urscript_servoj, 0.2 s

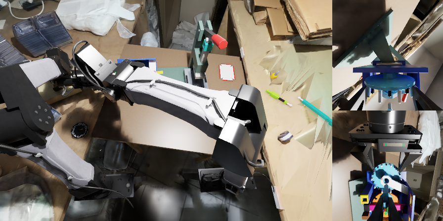R joints 56 114 101 -34 25 -51, 358 170 181, 68 26 -68, 71 1 71, 8. L joints 18 116 79 -41 69 -53, 423 206 116, 35 -86 -37, 71 -1 71, 65. Camera 32 10 599, 41 -4 -91, -6 -100 1
servoj([0.9750, 1.9964, 1.7555, -0.5948, 0.4377, -0.8925]) # right
rq_move(234) # right
servoj([0.3125, 2.0183, 1.3822, -0.7198, 1.1982, -0.9215]) # left
rq_move(74) # left

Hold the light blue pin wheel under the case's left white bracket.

servoj([0.9694, 2.0111, 1.7585, -0.5673, 0.4397, -0.9058]) # right
rq_move(255) # right
servoj([0.3125, 2.0183, 1.3807, -0.7172, 1.1996, -0.9215]) # left
rq_move(188) # left
